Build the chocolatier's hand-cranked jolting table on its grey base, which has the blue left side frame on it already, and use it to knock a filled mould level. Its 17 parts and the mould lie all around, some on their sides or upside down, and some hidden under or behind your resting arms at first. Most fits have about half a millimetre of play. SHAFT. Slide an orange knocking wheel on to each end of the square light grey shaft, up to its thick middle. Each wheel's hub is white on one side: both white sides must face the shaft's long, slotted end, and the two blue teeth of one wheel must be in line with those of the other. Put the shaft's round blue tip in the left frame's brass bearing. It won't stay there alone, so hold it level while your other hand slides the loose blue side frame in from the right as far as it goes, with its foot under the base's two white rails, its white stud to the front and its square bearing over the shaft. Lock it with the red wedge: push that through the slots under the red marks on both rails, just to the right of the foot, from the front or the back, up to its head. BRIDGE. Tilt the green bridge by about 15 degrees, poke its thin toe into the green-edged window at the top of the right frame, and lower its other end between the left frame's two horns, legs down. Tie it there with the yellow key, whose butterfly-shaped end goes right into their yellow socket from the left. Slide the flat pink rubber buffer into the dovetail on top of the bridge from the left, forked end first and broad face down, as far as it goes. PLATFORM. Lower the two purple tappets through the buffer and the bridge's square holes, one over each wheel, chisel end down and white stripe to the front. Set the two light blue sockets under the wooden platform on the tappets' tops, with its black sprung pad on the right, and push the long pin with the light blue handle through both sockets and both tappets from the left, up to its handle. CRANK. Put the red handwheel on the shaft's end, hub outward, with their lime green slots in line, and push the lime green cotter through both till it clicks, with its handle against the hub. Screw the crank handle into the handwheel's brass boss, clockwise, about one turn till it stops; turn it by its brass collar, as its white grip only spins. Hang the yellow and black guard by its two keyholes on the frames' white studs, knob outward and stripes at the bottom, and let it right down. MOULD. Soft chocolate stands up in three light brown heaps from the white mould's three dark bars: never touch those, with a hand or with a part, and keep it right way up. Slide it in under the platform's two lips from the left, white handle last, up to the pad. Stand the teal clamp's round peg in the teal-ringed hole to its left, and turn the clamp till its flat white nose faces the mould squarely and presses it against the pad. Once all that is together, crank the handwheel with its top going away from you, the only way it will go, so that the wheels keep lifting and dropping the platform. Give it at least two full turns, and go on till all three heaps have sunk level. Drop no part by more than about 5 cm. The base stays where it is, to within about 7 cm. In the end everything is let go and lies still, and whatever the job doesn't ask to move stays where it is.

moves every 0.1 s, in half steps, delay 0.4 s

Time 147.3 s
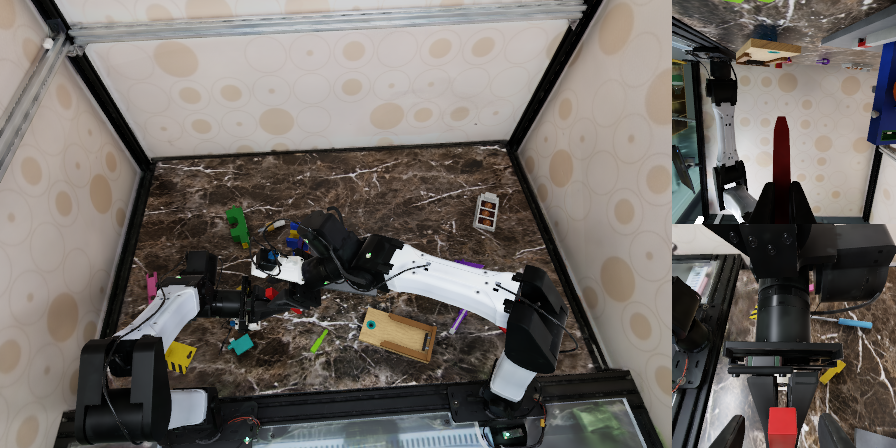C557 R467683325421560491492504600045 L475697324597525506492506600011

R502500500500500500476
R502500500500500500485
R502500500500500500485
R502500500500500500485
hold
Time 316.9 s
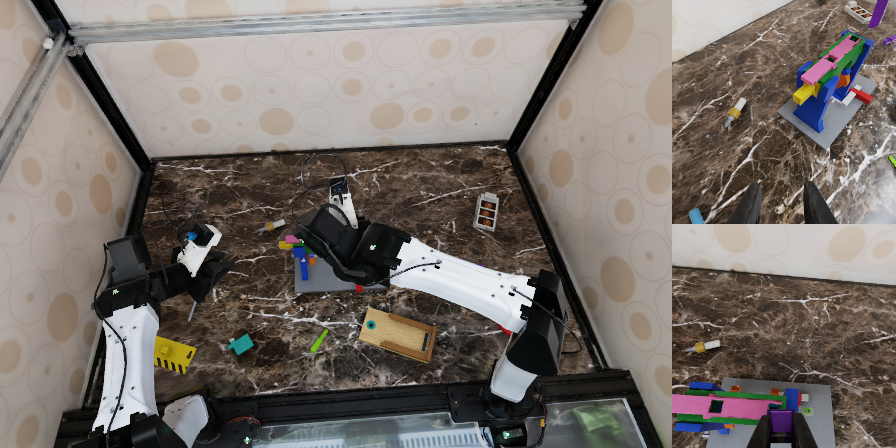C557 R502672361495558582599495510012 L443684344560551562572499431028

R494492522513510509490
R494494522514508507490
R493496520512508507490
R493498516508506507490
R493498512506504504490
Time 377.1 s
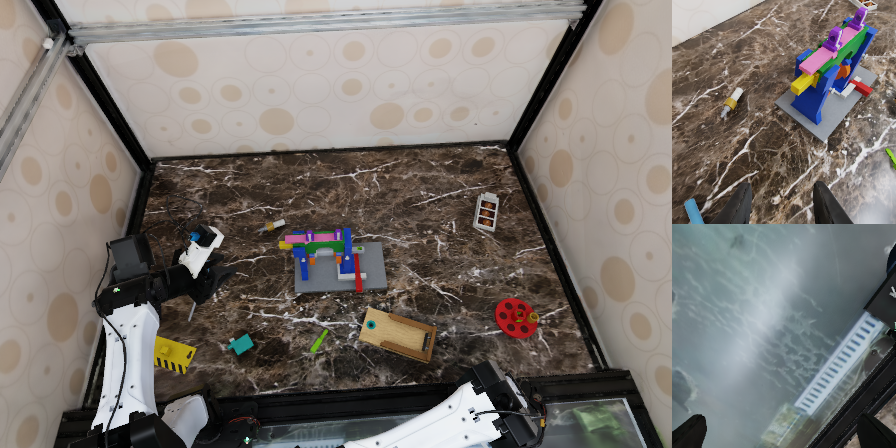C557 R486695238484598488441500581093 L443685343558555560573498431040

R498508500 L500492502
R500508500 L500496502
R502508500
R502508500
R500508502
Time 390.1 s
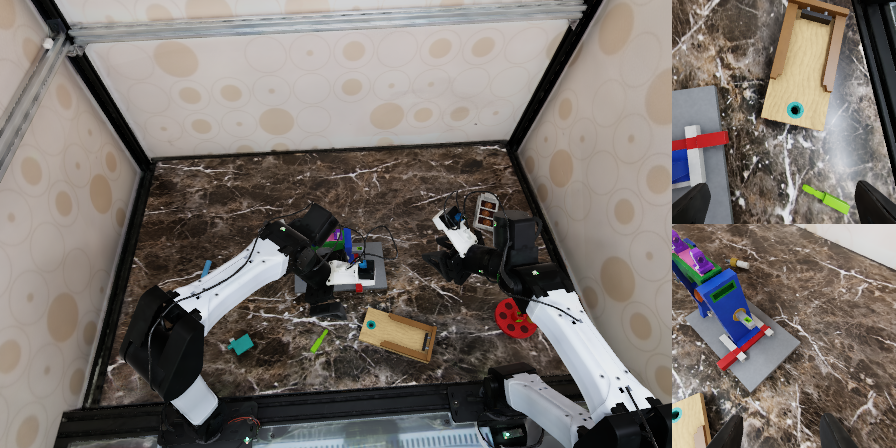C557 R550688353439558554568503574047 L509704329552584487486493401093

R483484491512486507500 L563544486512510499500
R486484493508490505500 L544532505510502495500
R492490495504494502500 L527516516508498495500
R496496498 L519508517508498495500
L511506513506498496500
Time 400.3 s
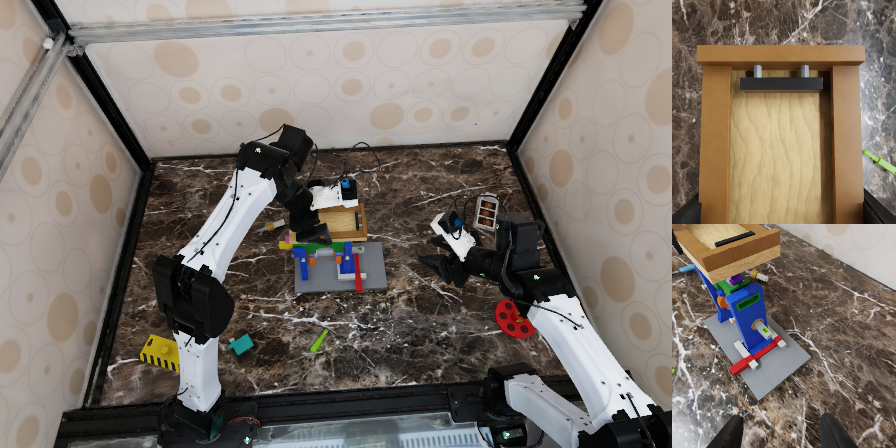C557 R547685351433553551561500579047 L495681363550587502506498400080

L498490498
hold
L500504500
L502506500
L502506500
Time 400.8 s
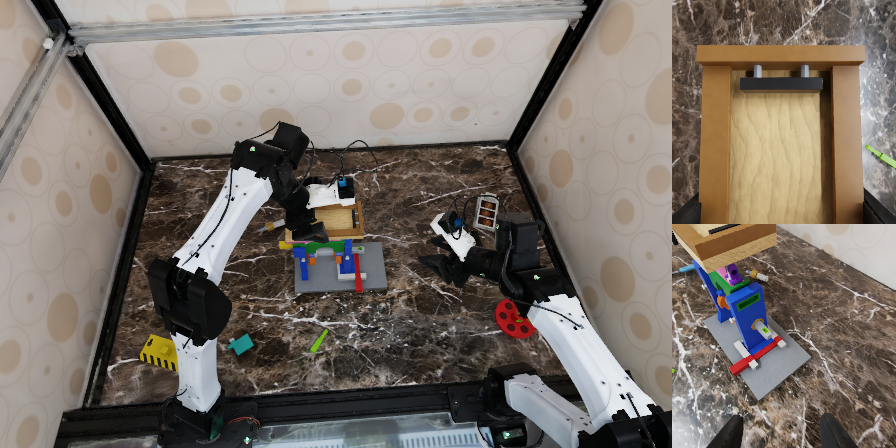C557 R547685351433553551561500579047 L493678363549587504506501400080

L502506502
L502506502
L502506502
L502506502
L502506502
L502506502
L502506502
L502504502
L502504502
L502504502
L502506502
L500508504498498498490
L500512504
L500516504
L500520502
L500518500
L500514500
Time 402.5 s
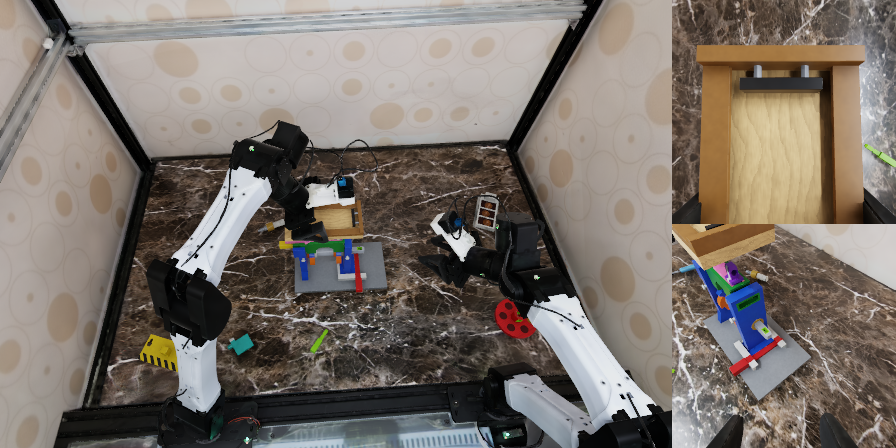C557 R547685351433553551561500579047 L493678363549587505506502400080

L498508500
L498504500
L498502498
hold
hold
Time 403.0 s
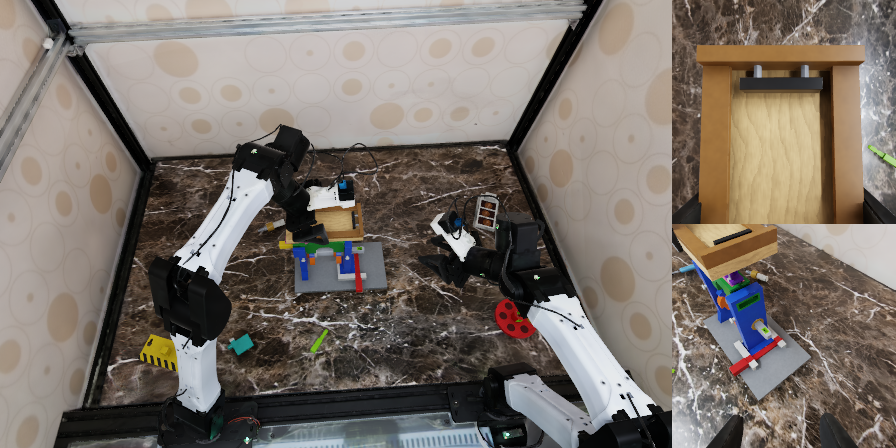C557 R547685351433553551561500579047 L494681364549587504506501400080

L498496498
L498496496
L498496496
L498496496
L498496496
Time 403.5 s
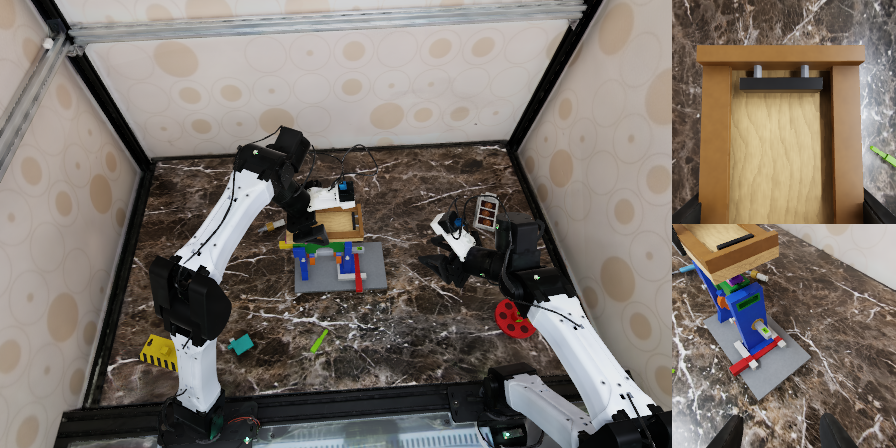C557 R547685351433553551561500579047 L494682364549587504506501400080

L500496496
L500494498
L500490498
L500490498
L500490498
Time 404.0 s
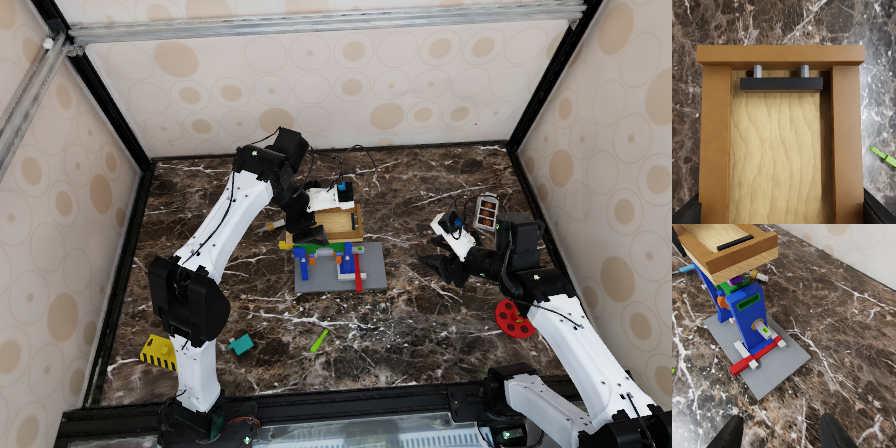C557 R547685351433553551561500579047 L493683364549587503507500400080

L500492500
L502496500
hold
hold
L502502500
L502508500
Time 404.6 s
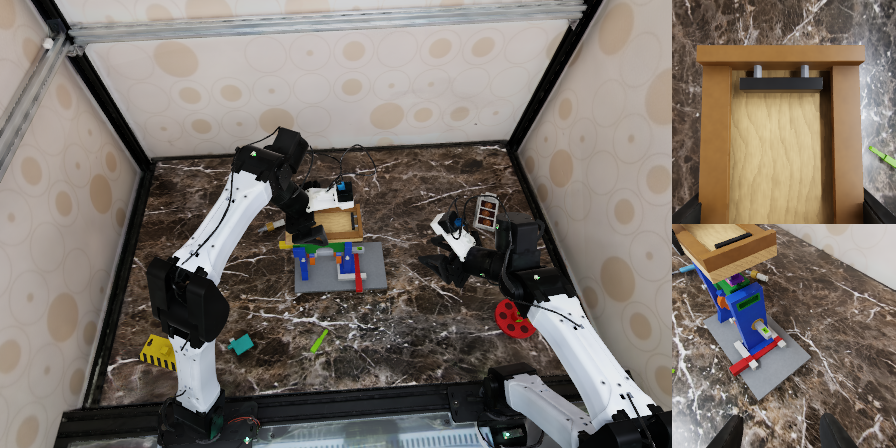C557 R547685351433553551561500579047 L493682363550587504507500400080

L502512500
L502516500
L502518500
L502518502
L502520500
L502520500
L502518500
L502516500
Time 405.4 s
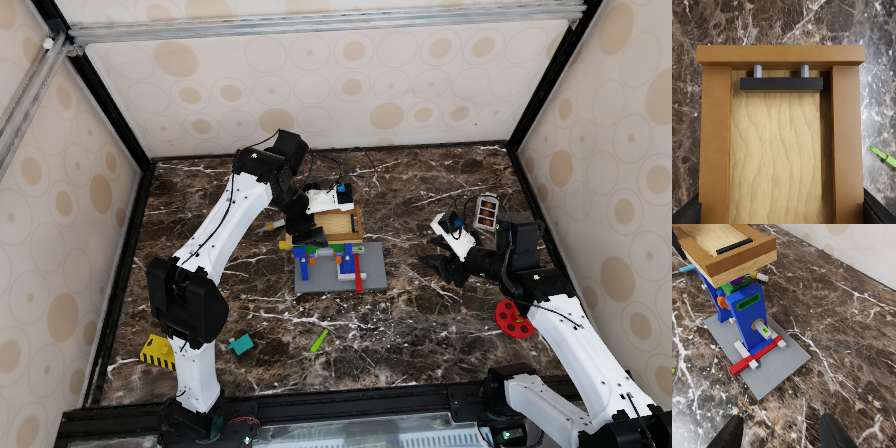C557 R547685351433553551561500579047 L493684363550587504507500400080

L502512500
L502508500
L502506500
L502506500
L502506500
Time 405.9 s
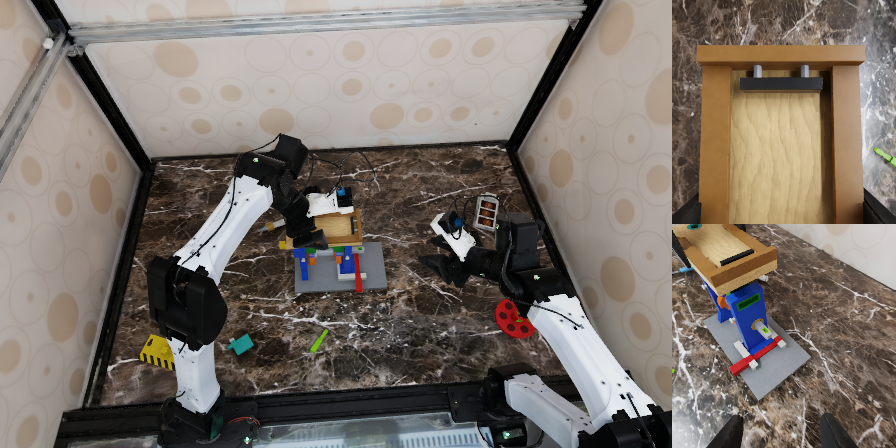C557 R547685351433553551561500579047 L493686363550587504507500400080

L502506500
L502504500
L502504500
L502504500
L502504500
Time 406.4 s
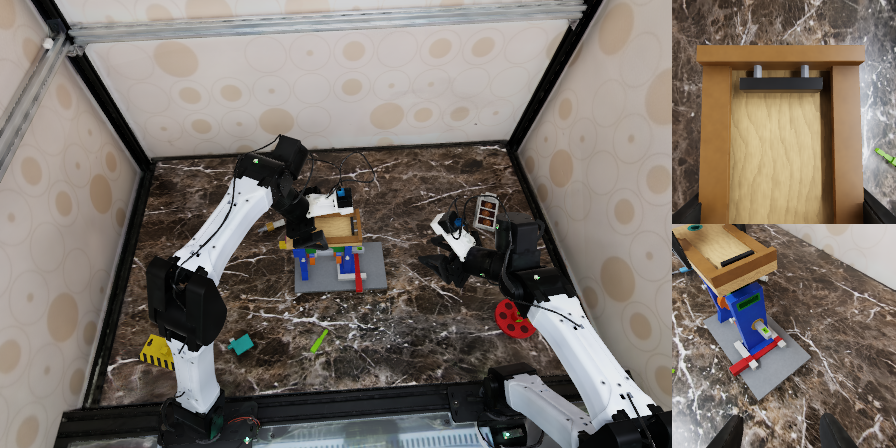C557 R547685351433553551561500579047 L493686363550587504507501400080

L502504500
L502504500
L502504500
L500504500
L502504500
L502504500
L500504500
L500504500
L502504500
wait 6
L500504500500500500514
L500504502500500500511
L500504502500500500510
L496502500
L494502498
L494502498
L490496497
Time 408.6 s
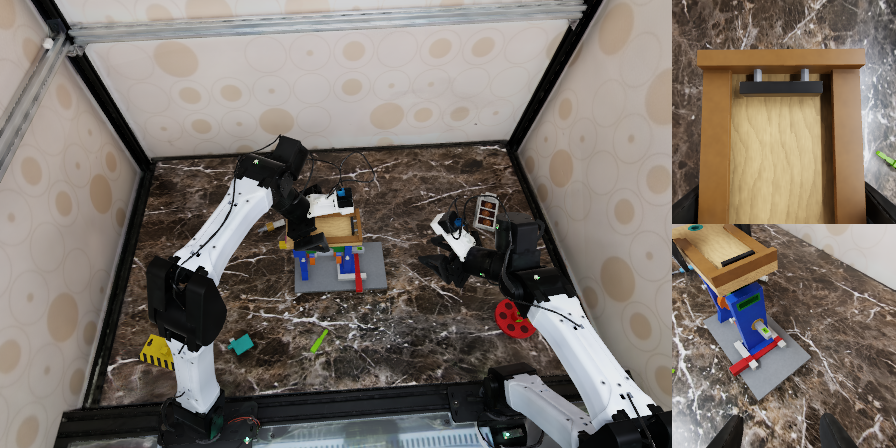C557 R547685351433553551561500579047 L494686364551586505507501400091

L486488497
L474466496
L462442497
L464450499
L472472494
L485496487494502504500
L491498489
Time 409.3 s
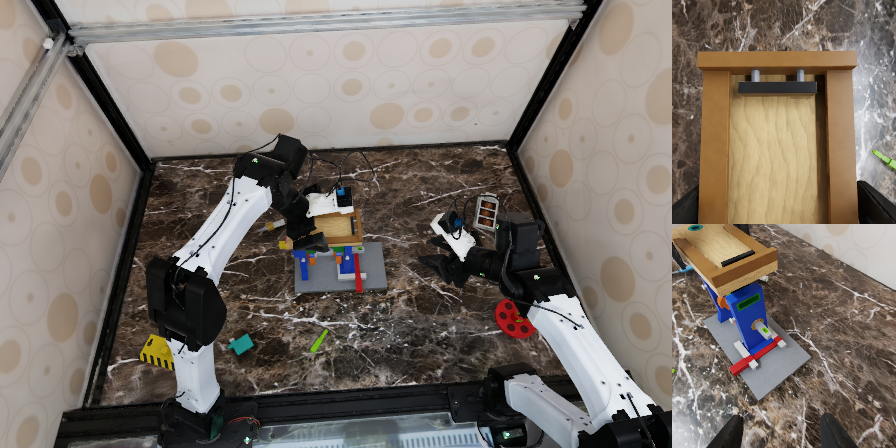C557 R547685351433553551561500579047 L492683364551586505507501400091

L492496495
L494496500
L496496502
L496498502
hold
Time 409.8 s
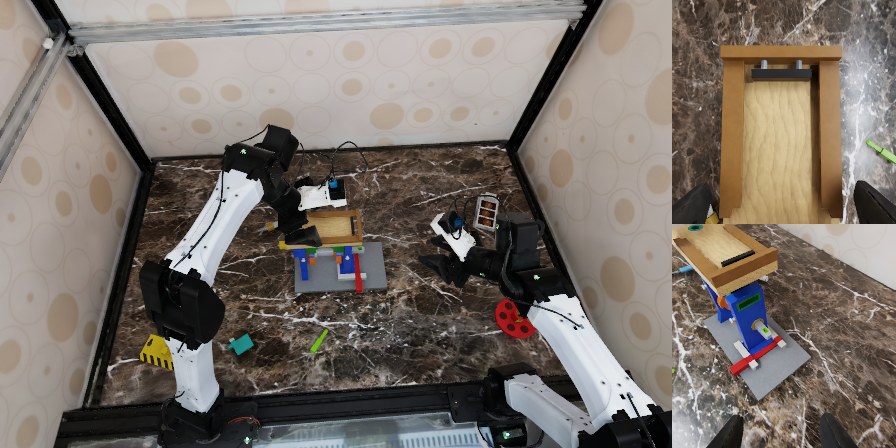C557 R547685351433553551561500579047 L490680363550586504507500400091

hold
hold
hold
L494494502500496500500
L486488499498490500500
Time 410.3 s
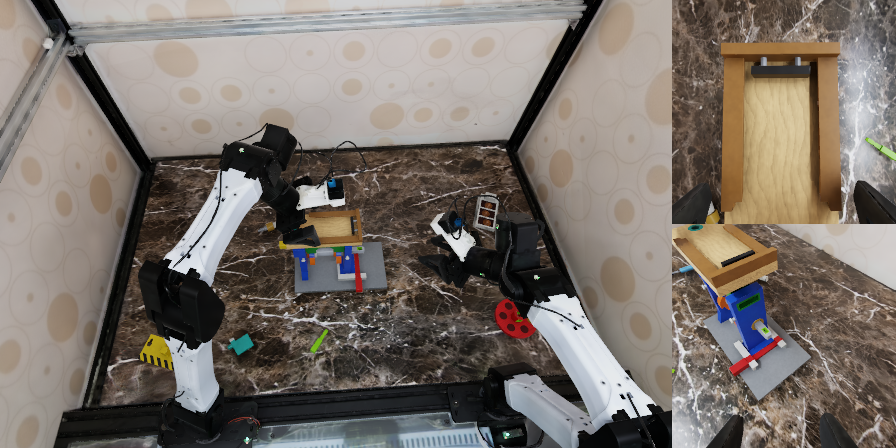C557 R547685351433553551561500579047 L489679363550586504507501400091

L466472496494474500500
L449458490490460499500
L416428474484434497500
L389400458480414495500
L371406451474400496491
L365434450468394500491
L369504481459400513481
L371562509450408523486
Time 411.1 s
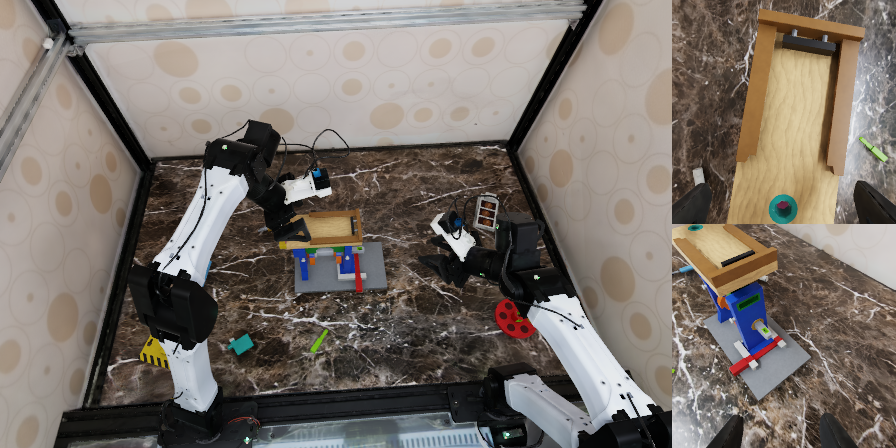C557 R547685351433553551561500579047 L478673363550586511533493406091

L379610532450426533480
L385636544449440539487
L389644540453452541481
L385640532457458543487
L382632522461464543489
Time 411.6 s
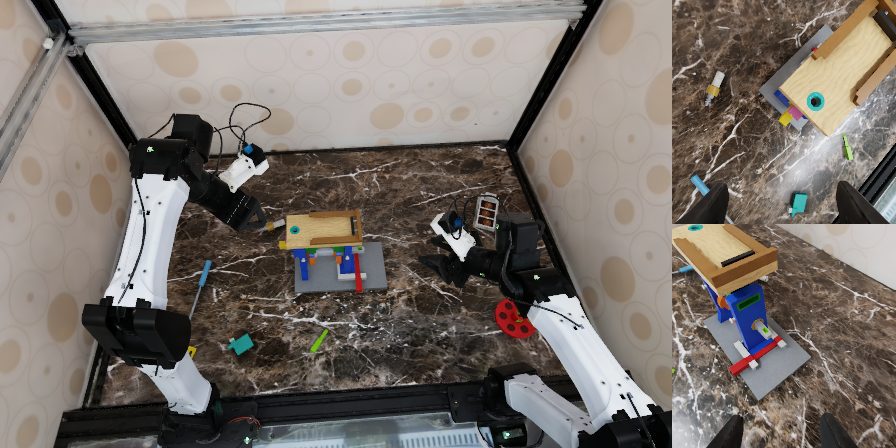C557 R547685351433553551561500579047 L450672363535592516582479447060

L379630516463466546500
L377630503461468545500
L378630497463470546500
L406604491473480536500
L437580490486488529500
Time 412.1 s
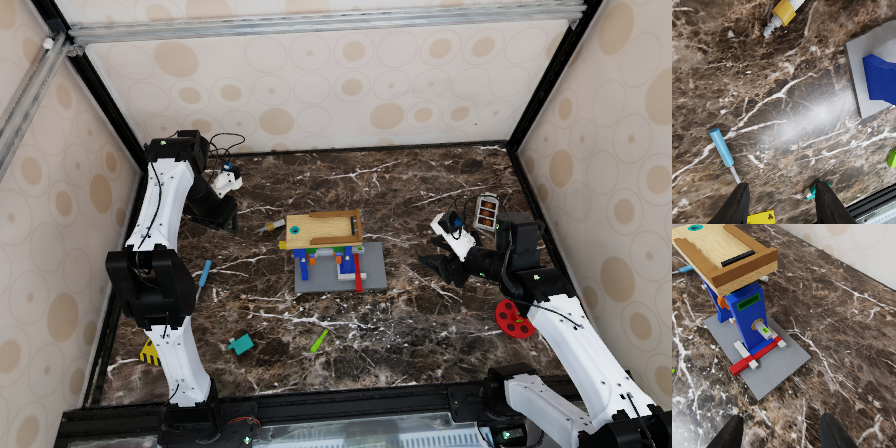C557 R547685351433553551561500579047 L432698369515599494595484472041

L467540490495494520500
L480520493499498516500
L486506497499498512500
L488504493499498512500
L489502489497498510500
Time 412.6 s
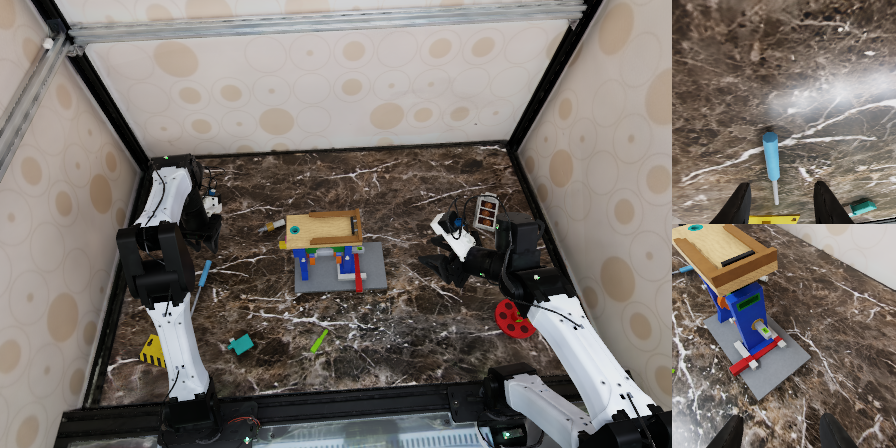C557 R547685351433553551561500579047 L418719368502597477599495486041

L489502489497498510500
L493498491497500508500
L494494496
L498494498
L500494498
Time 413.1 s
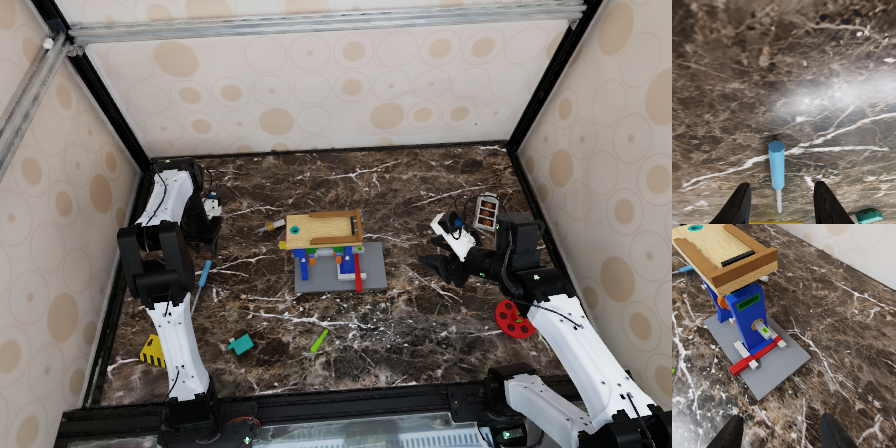C557 R547685351433553551561500579047 L417720368499597478599498486041

L502494500
L502492500
L502492500
L502492500
L502494500
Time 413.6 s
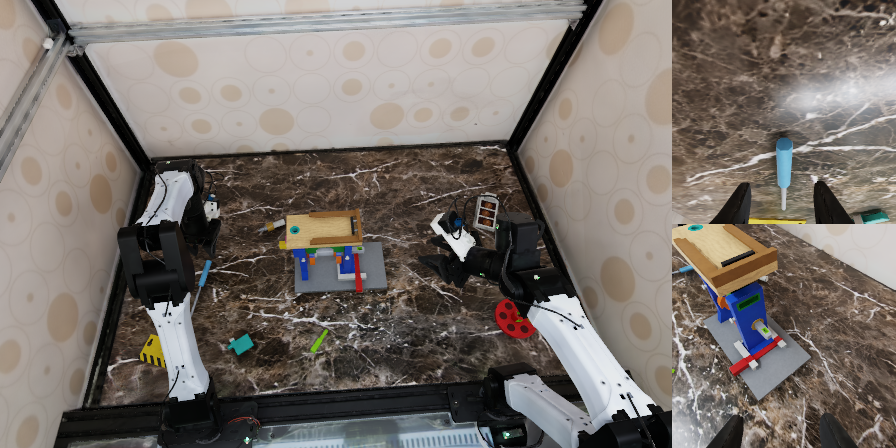C557 R547685351433553551561500579047 L416721367497597477599500487041

L502496500
hold
hold
hold
L502520494
L503540488
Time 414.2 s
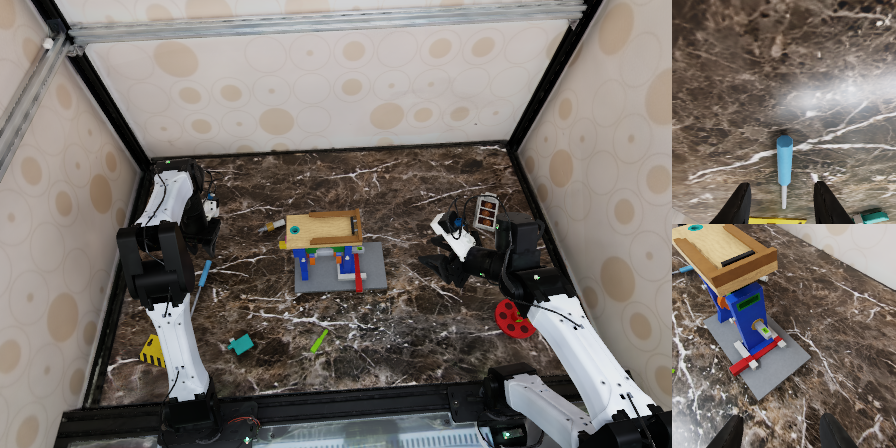C557 R547685351433553551561500579047 L416720367497597477599500487041

L501550488
L498550498
L495538510508502501500
L497530512510502501500
L497520512508502501500
L497514512506502500500
L497508512506502500500
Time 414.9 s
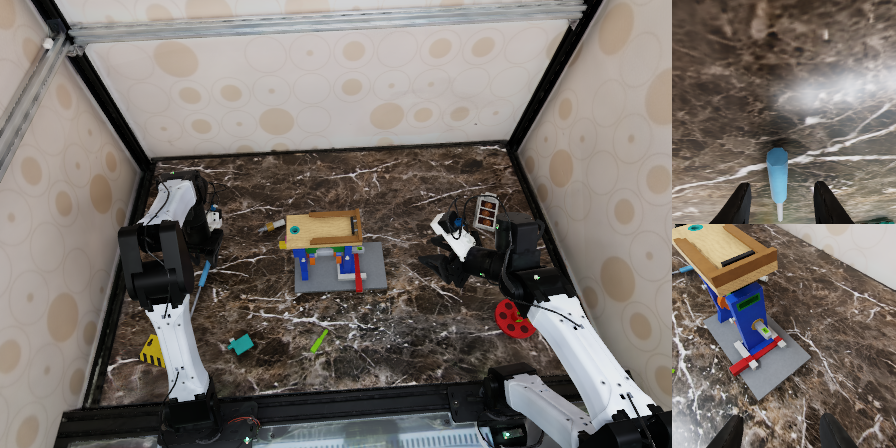C557 R547685351433553551561500579047 L416728363497597474599499487041

L497506510
L500506506
L500504506
L500504504
L498504504
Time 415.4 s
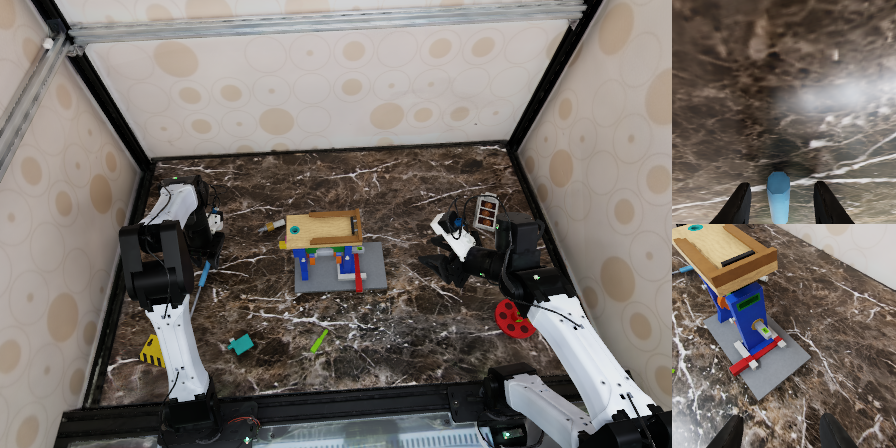C557 R547685351433553551561500579047 L416730364497597477599500487041

L500502504502502500460
L500502502500502500460
L500500502500500500481
L500500500500500500488
L500500500500500500488
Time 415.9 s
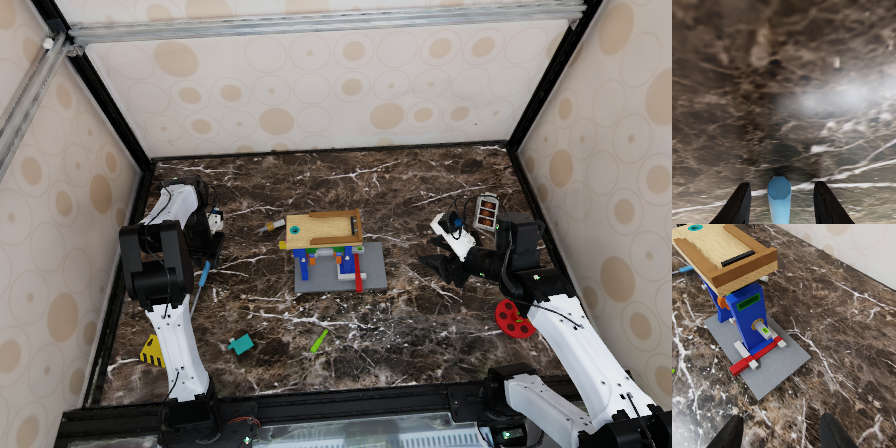C557 R547685351433553551561500579047 L416731364497597478599500486019

L500500502500500500488
L500492500
L500484500
L500468500
L500454500
L500440500
L500434496
L501450492
L501468488
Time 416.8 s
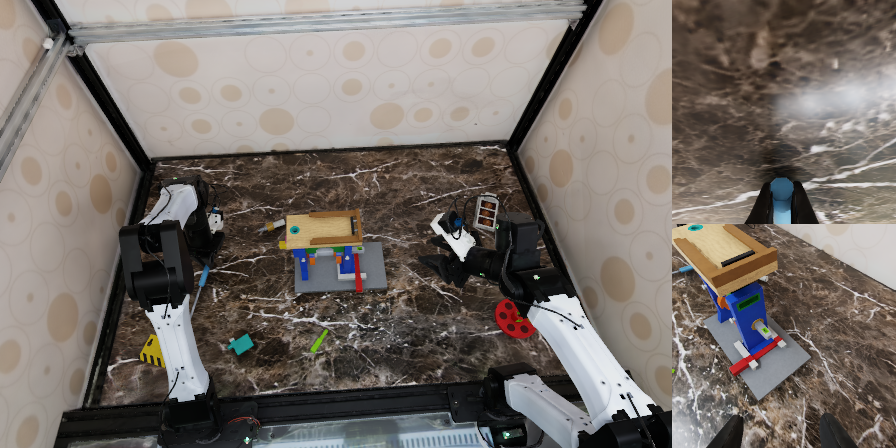C557 R547685351433553551561500579047 L416729365496597478599500486013

L503484486494500500490
L503488488
L501490492
L500490494
L500492498
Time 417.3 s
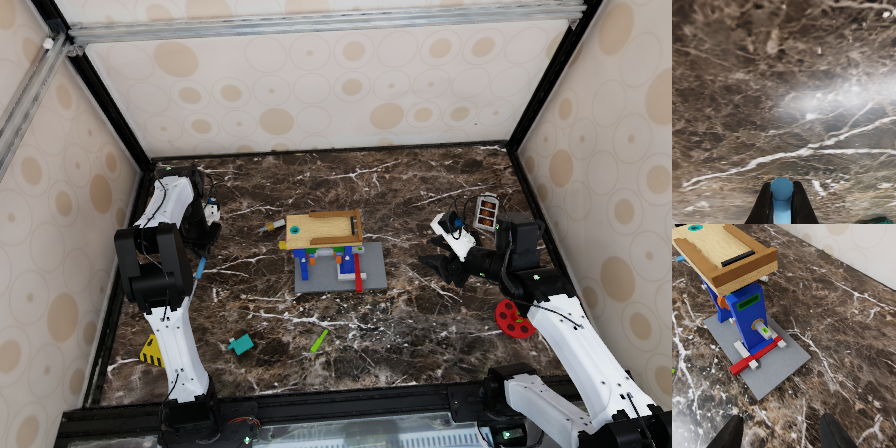C557 R547685351433553551561500579047 L416722365496598479599501486013

L500494500
L500496502
hold
hold
hold
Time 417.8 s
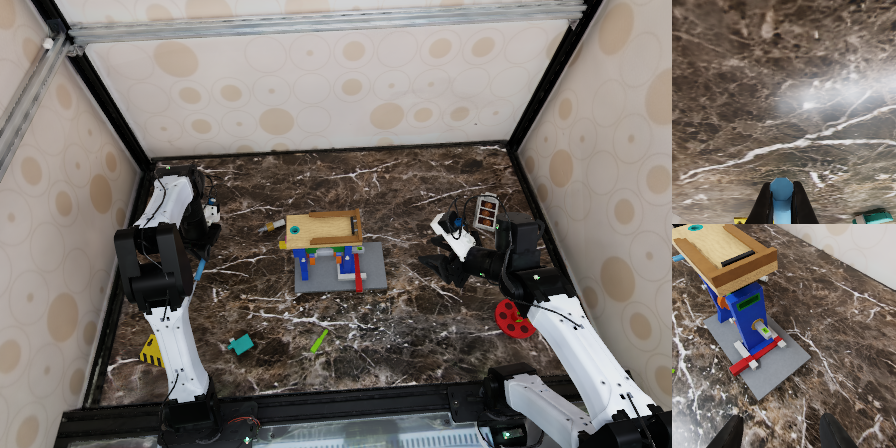C557 R547685351433553551561500579047 L416721364497597477599500486013

hold
L504476498506482500490
L510452499510466499490
L519410491518438497490
L525382484522414496490
L532376474521398491490
L534382468515388487490
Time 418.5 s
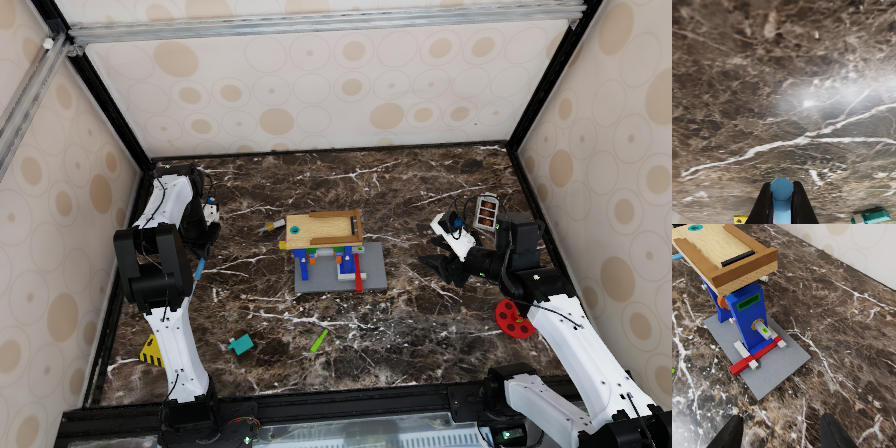C557 R547685351433553551561500579047 L416718364497598479600501490013

L540414471507384482490
L544444475500382478490
L547476485492382477490
L548496495486382477490
L546510499483394479490
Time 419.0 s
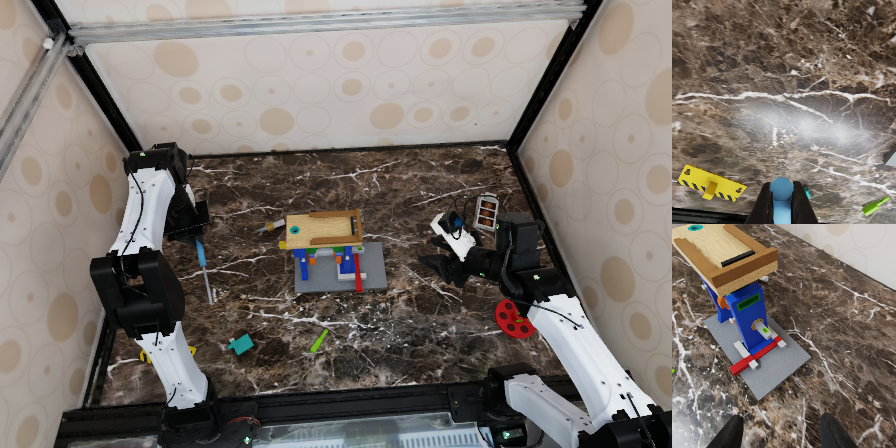C557 R547685351433553551561500579047 L422691360507600499587495549013

L544516501481408481490
L538516503485426485490
L530512506489440487490
L524514506491450489490
L522514508491456489490
